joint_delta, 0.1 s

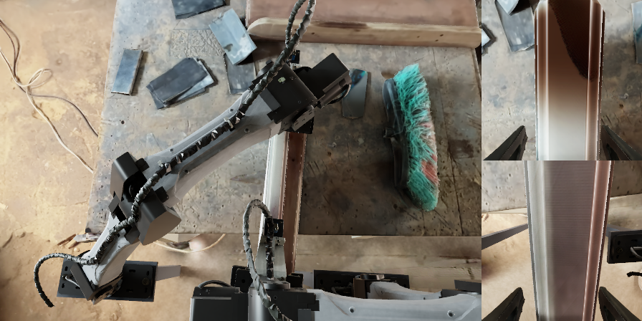R joints 92 81 72 -83 9 96, 20 -55 160, 17 -1 -99, -7 -100 0, 73. L joints -51 131 133 -77 -17 -45, 346 -79 150, 37 -1 -93, -7 -100 -2, 74. Camera 52 -12 808, 28 1 -96, 5 -100 0

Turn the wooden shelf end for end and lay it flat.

R500500500500500500501 L500500499500500500500
